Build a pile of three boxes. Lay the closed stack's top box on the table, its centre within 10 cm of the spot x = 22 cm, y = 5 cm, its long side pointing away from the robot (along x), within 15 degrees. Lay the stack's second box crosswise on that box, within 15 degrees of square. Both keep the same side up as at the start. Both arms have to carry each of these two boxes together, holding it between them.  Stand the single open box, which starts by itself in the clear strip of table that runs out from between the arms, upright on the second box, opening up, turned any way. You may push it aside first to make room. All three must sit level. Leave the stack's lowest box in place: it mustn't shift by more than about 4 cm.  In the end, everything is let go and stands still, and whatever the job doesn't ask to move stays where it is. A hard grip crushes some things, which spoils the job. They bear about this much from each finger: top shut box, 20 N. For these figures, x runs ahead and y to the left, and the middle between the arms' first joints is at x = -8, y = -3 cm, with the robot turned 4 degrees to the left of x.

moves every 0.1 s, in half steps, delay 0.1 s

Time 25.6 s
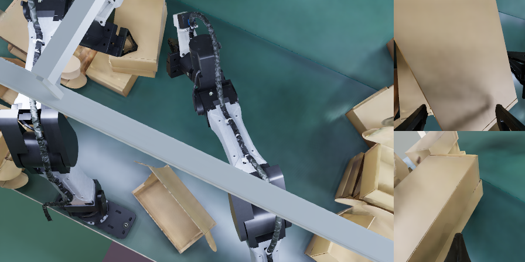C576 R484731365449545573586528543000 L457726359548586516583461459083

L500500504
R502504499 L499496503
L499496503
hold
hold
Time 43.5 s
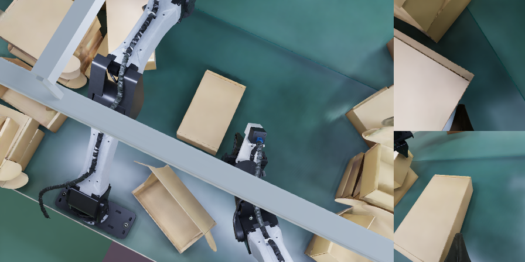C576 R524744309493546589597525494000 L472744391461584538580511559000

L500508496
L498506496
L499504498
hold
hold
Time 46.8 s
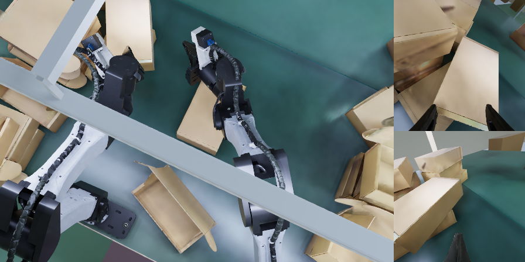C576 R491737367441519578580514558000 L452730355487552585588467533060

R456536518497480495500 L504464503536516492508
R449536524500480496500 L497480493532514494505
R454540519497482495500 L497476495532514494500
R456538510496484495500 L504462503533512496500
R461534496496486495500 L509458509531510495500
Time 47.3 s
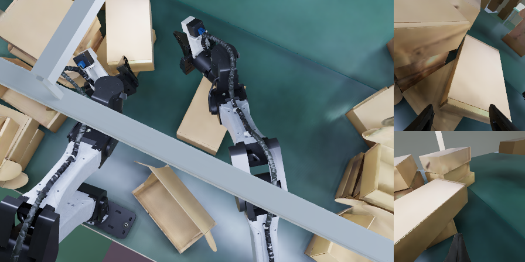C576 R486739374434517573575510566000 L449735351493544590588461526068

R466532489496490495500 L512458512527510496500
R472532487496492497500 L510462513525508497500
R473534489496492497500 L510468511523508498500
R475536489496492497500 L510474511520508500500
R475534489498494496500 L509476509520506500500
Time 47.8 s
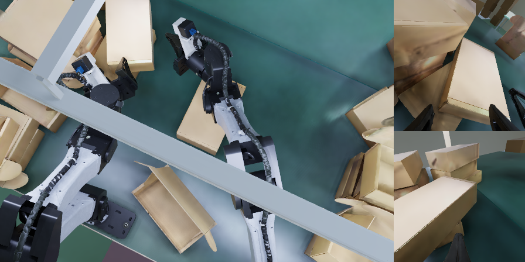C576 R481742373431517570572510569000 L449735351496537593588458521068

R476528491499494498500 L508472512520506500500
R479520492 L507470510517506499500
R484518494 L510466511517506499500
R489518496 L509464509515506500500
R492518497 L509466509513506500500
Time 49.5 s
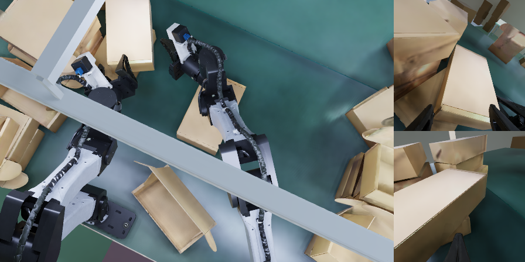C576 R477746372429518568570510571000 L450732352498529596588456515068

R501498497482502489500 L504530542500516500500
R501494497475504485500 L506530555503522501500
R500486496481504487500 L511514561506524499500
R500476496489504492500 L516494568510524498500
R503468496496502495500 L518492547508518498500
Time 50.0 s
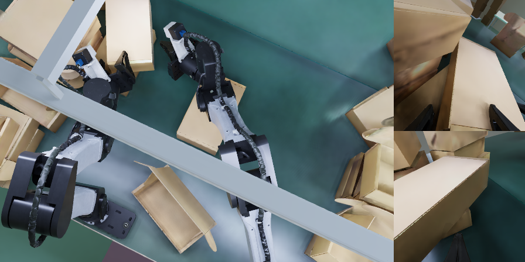C576 R477750372430530565570513570000 L448740359505533594590457510068

R493458494 L524492528506512499500
R483450492504500500500 L528492513504508500500
R483448492506500499500 L522494510
R479448492506498499500 L521494512
R483448492507498501500 L518494511
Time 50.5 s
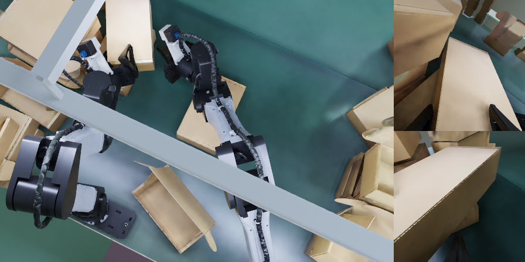C576 R474752370429533562569515571000 L452740363511531594590456504068

R487446495507500501500 L518494511
R487444495507500501500 L518494511
R481446493507498501500 L520496510
R475446489507496501500 L523496511
R469444486507494501500 L527496511
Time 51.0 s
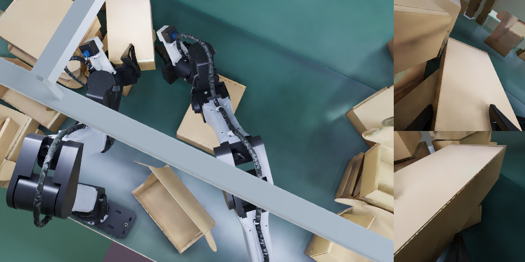C576 R473752370430534563570514570000 L452740363508531595590458506068

R468444484507494501500 L527496511501504497500
R468444484506494504500 L527496510500506496500
R468444484506492504500 L527496510502508495500
R468444484506492504500 L526496508502508495500
R468444484506492504500 L526498508500508496500
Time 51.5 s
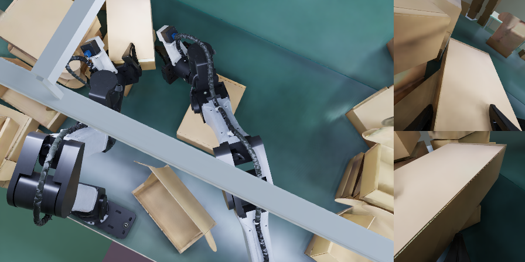C576 R473753370431534563570514570000 L452740364506530595591459507068

R468444484506492504500 L526496508500510496500
R468444484506492504500 L525496506500510496500
R468450484507490506500 L523498502500508496500
R468460484507488506500 L520502500500508496500
R467472482505488506500 L522504499498510496500
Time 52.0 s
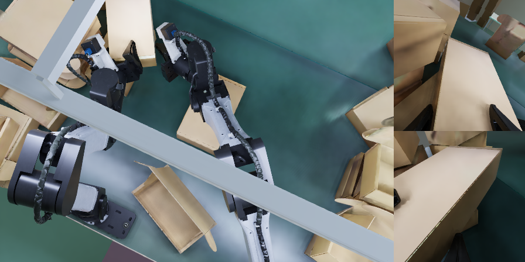C576 R474749370432535565572513568000 L453739365506529595591458507069

R468478484504488505500 L521504497498510496500
R470478483504488505500 L521504497498510496500
R470478483504488505500 L521504497498510496500
R482478489504490505500 L512504497498510496500
R493478494504492505500 L503502496498510496500
R504478500504494505500 L496504495498510496500
R515480504504496505500 L490504493498510496500
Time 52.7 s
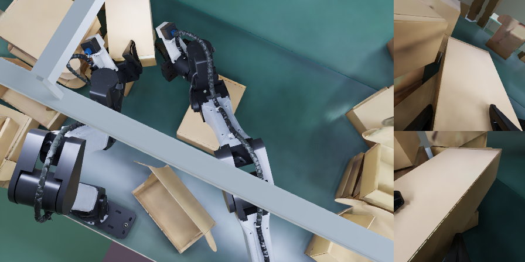C576 R474748370432534565572513569000 L452739365506529595590458507069

R519482507504498505500 L492504493498508496500
R527486511500500500500 L491502491499506498500
R534490517497502495500 L491502491
R540490519494502492500 L489502490
R542490520494502492500 L489502490
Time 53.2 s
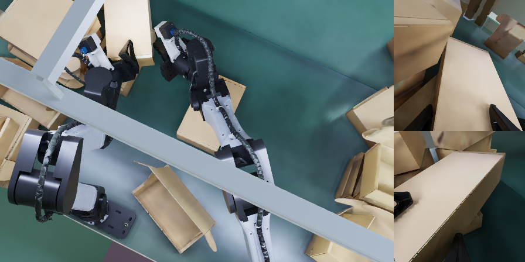C576 R473746369430534562569513571000 L451739366509529595590456505069

R550496521490502487500 L489502490
R555502523484502481500 L488502488
R555508523484502481500 L486502489
R555522518486506484500 L483502488
R556552511484508485500 L480502490
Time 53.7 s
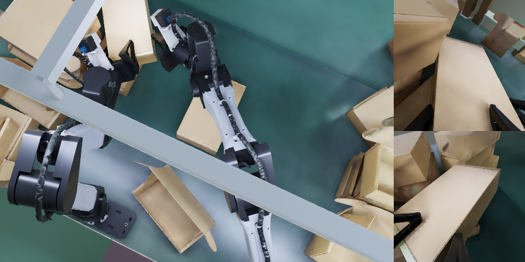C576 R472737371428538558566510574000 L452739366513529595589455502069

R557568509482512489500 L480502490500496504500
R554564512484512490500 L478502490500494504500
R552558513487512491500 L478502490500494504500
R549552515488512493500 L481502491500494504500
R537544514490510493500 L481504493500494504500
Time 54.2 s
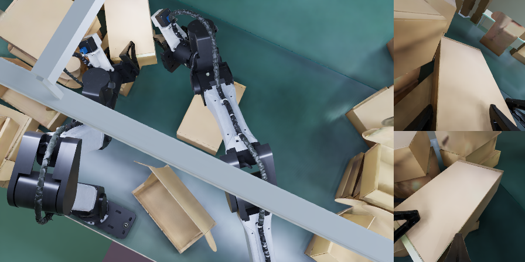C576 R474739370429543556566511574000 L453739365515529594589455500069

R531538514494510496500 L483504497499494503500
R521534512496508495500 L487502500
R509528509498506496500 L492500502
R502518504 L496500502
R499504503
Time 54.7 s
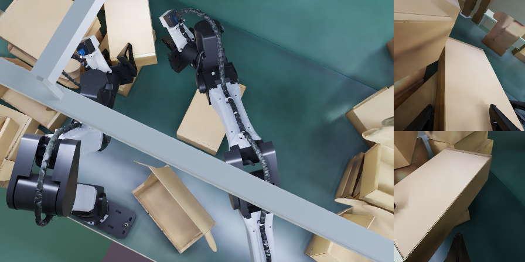C576 R479745372433547557569512571000 L451739364513530595590455501069

R498494501
R498494501
R498494501
R498496501
R497496499
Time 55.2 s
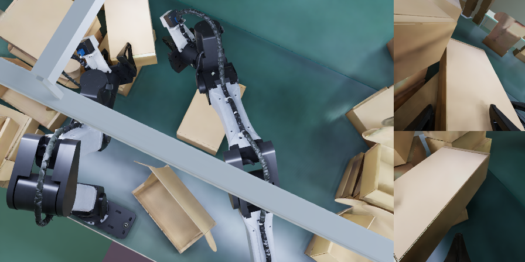C576 R479745372433547558570512571000 L450739364512530595590456502069

hold
hold
hold
hold
hold
hold
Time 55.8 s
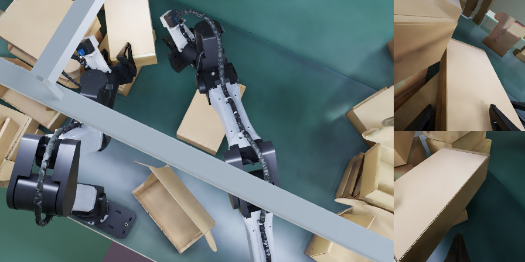C576 R479745372433547558570511571000 L450739364512530595590456502069

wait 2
R493496510504490498500 L502500510500494500500
R484496518510482498500 L504500518499486498500
R475496516512478497500 L508500523501484497500
R464508504509476496500 L515500522500486496500
R465518487500480496500 L514502516498488496500
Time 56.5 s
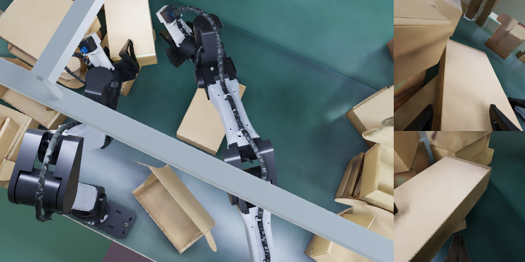C576 R477742376431543557566506575000 L452739366508530595590456506069

R469516486498484496500 L514498511501492497500
R467510482497486499500 L512500507501494497500
R468506484498488501500 L511504506
R471506485498490501500 L514502507
R471506485498490501500 L517498508
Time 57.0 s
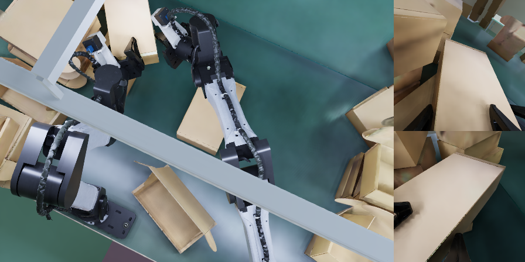C576 R474744374428544554562505578000 L453740367503530595590457510069

R467506482498488501500 L523498507
R466506483498488501500 L523498507
R466506483498488501500 L521498508500504496500
R466506483498488501500 L523496507500506496500
R466506483498488501500 L522496505499508494500
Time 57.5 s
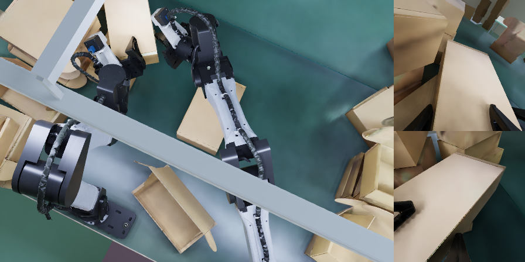C576 R474744374428544554562504579000 L453740368500530595590458513069

R466506483496488502500 L522496505499508494500
R466506483496488502500 L522496505501508493500
R467506482496490502500 L522496505502508495500
R469508481496490502500 L521496503500508496500
R471508480496490502500 L521496503501508497500
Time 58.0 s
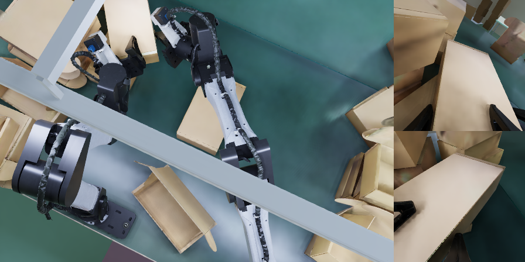C576 R474744375428545554561504579000 L453740368499530595589457514069

R472508482496490502500 L521496501501508497500
R472508482496490502500 L521496501503508496500
R474506481496490502500 L521496501503508496500
R474508481497492504500 L521496501503508496500
R474508481497492504500 L521496501503510496500
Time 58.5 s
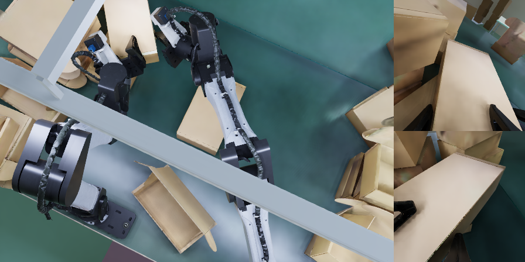C576 R474744375428545554561503579000 L453740368498530595589457515069

R479502483497492504500 L521490501502510495500
R484494485497492504500 L521484501502510495500
R495488489497494504500 L522476501502510495500
R503480492497496504500 L523468502502510495500
R506466493497496504500 L525458502503510496500
R506454493497496504500 L525446502505510496500
R504444494499494503500 L523436502506510495500
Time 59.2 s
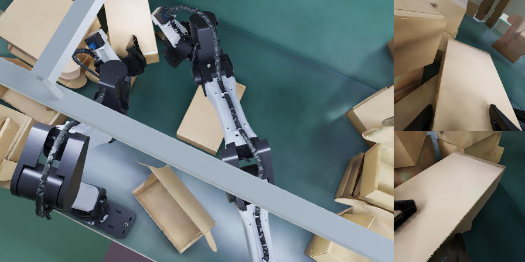C576 R475743375429546553561504579000 L454739368499533594589458516069

R501440493500494504500 L519432502509508496500
R498454492500494504500 L518448500509508496500
R497472488500494504500 L517466499507508497500
R497480488498494505500 L517476499505508497500
R497480488500494504500 L516474501507508497500
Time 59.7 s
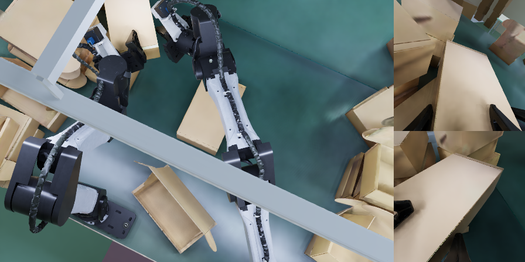C576 R475738375429546553562504579000 L455733368499533594589458515069

R496478491500494504500 L516472501507508497500
R496476491503494505500 L514472502509508496500
R496476491503494505500 L514474502509508496500
R494478492502494504500 L513480505507506497500
R494478492502496504500 L513484505505506497500
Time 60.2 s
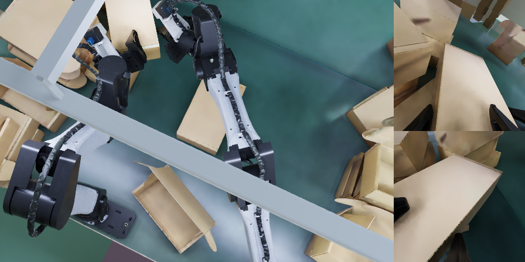C576 R476738375429547552561505579000 L455732368500532595589457514069

R494478492502496504500 L511484504505506497500
R492478493502496504500 L511486504505506497500
R491478491502494504500 L511488504505506497500
R491478491502496504500 L511488504505506497500
R491476491504496503500 L511488504505506497500
R492476493504496505500 L511488504505506497500
R492476493504496505500 L511488504505506497500
R492462493504496503500 L510472502505504497500
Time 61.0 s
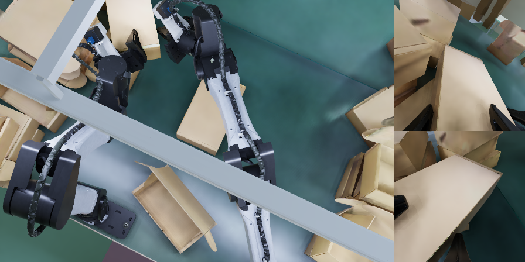C576 R476739375429547552561506579000 L455732368500532595589457514069

R494444492504496505500 L512458501505504497500
R510424478504494505500 L525442484501504497500
R525408464504494505500 L538436467495502498500
R541410450504490505500 L550464446481504498500
R549406444508486507500 L548506433468502497500
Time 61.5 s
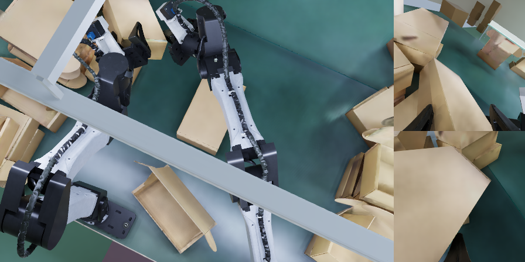C576 R479739372429550549561510578000 L461717366505525597588454507069

R543410451513486509500 L532548436459498502500
R544420453513486509500 L527574435450502506500
R548422456515486508500 L528582432445506510500
R548416462518486509500 L524580434446508512500
R555410461520486510500 L530578431446510512500
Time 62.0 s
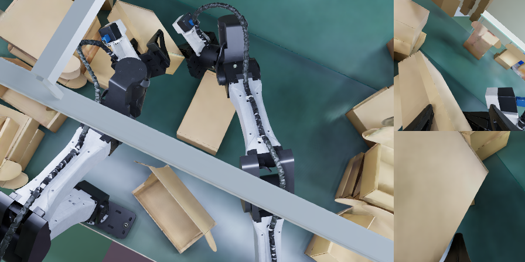C576 R488739362425552540556517581000 L475709355517533593586449503069

R561408460520486510500 L531578430444510513500
R562416462518488509500 L525578435449508515500
R565418459518486509500 L527582435447502514500
R567426453515486508500 L526586437447494514500
R576450456511492504500 L514574449452484516500
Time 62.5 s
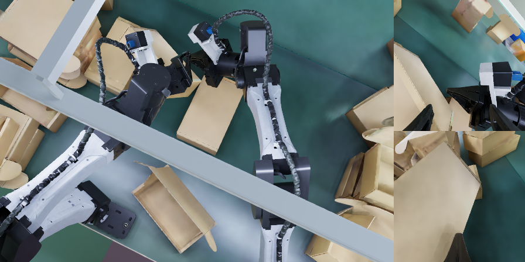C576 R494733353417545532544519588000 L490711342534551579584446499069

R595482458502498499500 L507562459459472512500
R608504456496500497500 L505560463462464513500
R601508457496500495500 L497560470465460514500
R598508450495498494500 L494562474469456514500
R595510444495496494500 L491560476471454514500
